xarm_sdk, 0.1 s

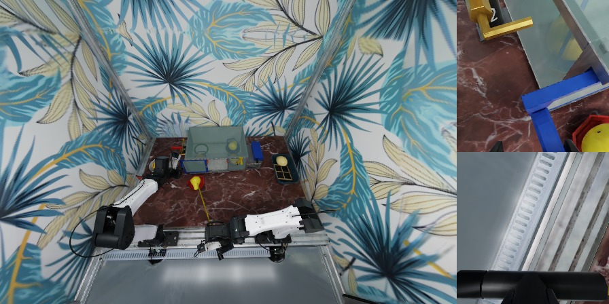R -37 -8 116, -13 34 -93, 93 36 0, 24. L 366 237 127, 67 -23 -71, -32 -95 1, 48. Camera -105 -34 923, 60 -4 -80, -3 -100 3
right.set_servo_cartesian([-36.7, -8.2, 116.4, 180.0, -21.3, 111.3])
right.set_gripper_position(214)
left.set_servo_cartesian([366.1, 236.8, 127.1, 179.3, -44.8, -17.9])
left.set_gripper_position(425)

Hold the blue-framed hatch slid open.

right.set_servo_cartesian([-28.2, 1.0, 123.3, 179.4, -22.6, 112.5])
right.set_gripper_position(0)
left.set_servo_cartesian([366.2, 237.1, 127.2, 179.3, -44.9, -17.9])
